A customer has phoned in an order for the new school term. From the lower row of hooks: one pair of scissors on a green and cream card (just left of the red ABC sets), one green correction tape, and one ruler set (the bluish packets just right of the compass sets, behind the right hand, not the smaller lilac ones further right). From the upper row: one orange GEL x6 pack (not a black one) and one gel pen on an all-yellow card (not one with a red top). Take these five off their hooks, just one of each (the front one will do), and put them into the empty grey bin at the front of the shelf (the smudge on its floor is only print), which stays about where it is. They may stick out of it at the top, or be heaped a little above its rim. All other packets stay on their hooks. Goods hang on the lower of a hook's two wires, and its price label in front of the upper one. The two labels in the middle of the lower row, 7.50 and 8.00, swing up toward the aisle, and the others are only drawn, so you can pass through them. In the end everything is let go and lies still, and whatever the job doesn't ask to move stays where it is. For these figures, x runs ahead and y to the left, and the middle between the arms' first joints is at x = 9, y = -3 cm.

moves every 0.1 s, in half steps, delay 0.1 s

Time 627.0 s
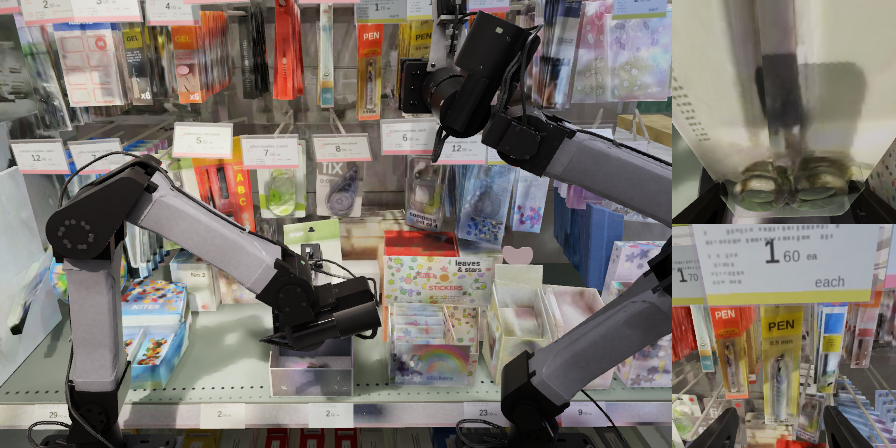C524 R532521433495488599600500505060 L489623431499542591600495504083

L486586522494502510490
L487580515494502513490
L488570508494502513490
L485562505497502513490
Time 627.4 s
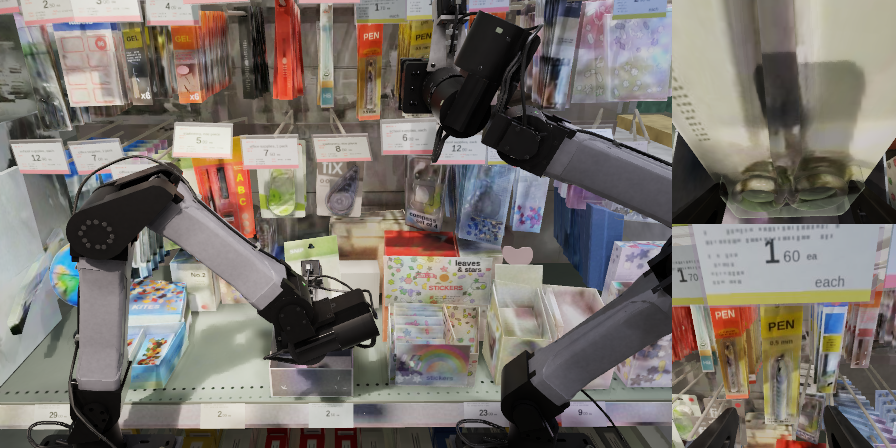C524 R532521433495488599600500505060 L490631433499543590600494504083

L479554503495502515490
L476548503497502516490
L476540503497502516490
L473536504496500517490
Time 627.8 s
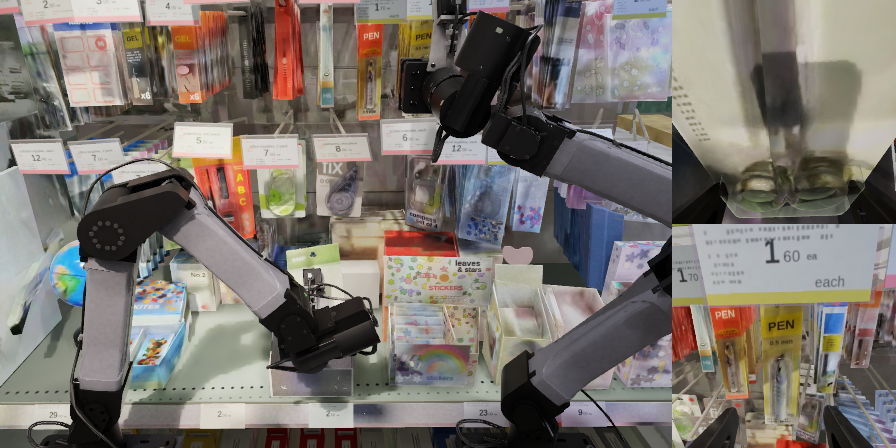C524 R532521433495488599600500505060 L490634433501543590600493503083

L473534504496500517490
L473534504497500519490
L475534502497500519490
L476530501497500516490
